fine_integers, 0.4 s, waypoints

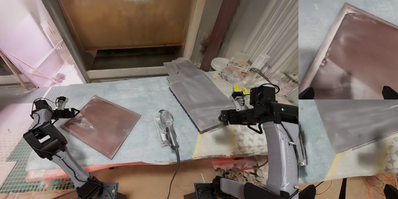R 272 -368 303, 48 -1 -88, -1 -100 1, 92. L 458 600 111, 67 -23 -71, -12 -97 20, 92. Camera -54 19 825, 66 2 -75, 1 -100 -2
27204,-36843,30309,30363,-52,7728,9200,45790,59993,11098,27058,-586,10669,9200

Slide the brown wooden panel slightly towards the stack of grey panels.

27202,-36842,30310,30364,-51,7728,9200,48646,63184,9319,25908,-1049,11345,9200
